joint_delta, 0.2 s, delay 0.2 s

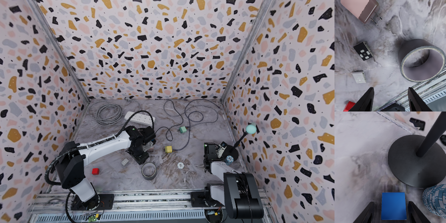R joints -2 68 12 4 30 38, 238 -398 22, 49 -54 -68, -73 -68 0, 51. L joints -50 98 75 -69 2 -4, 186 73 104, -3 1 -100, -72 -70 2, 51. Camera -135 -52 887, 65 -4 -76, -3 -100 3

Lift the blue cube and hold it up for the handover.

R500501497500500500501 L602473466502499687501
